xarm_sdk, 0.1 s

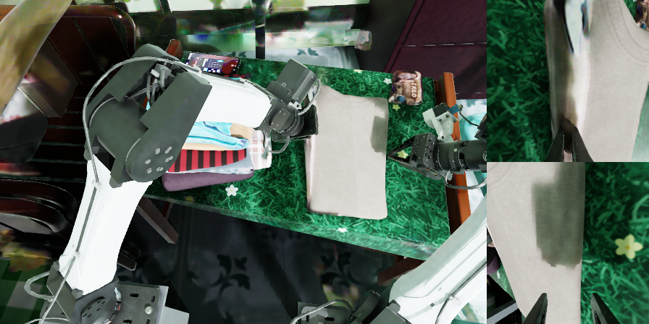R 363 -336 63, 34 56 -75, -3 -80 -61, 45. L 421 -131 66, 37 -45 -81, -5 -88 46, 9. Camera -17 -60 686, 48 10 -87, 11 -99 -5
right.set_servo_cartesian([363.4, -335.8, 62.6, -141.2, -14.9, -13.6])
right.set_gripper_position(404)
left.set_servo_cartesian([420.7, -130.8, 66.3, 150.3, -20.4, 7.7])
left.set_gripper_position(82)

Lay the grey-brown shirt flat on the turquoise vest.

right.set_servo_cartesian([367.2, -322.8, 52.7, -139.3, -14.7, -14.5])
right.set_gripper_position(411)
left.set_gripper_position(0)
